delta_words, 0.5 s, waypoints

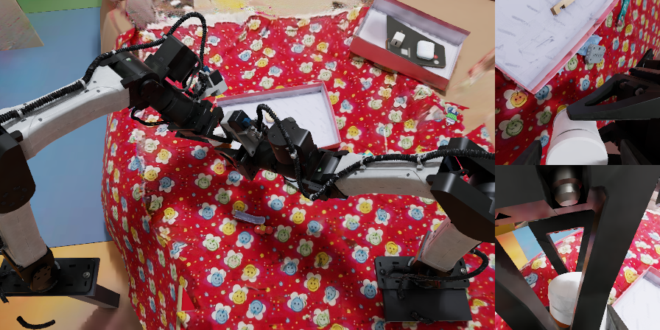R -40 742 401, -82 35 45, 48 0 87, 41. L -55 726 405, 65 74 -17, 66 -66 -37, 65. Camera 894, 1 90 43, 100 -1 0

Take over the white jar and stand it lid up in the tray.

R down 1 tipaway 0 close 7 L left 1 down 3 away 5 tipaway 1 ccw 1 tipleft 1 open 1
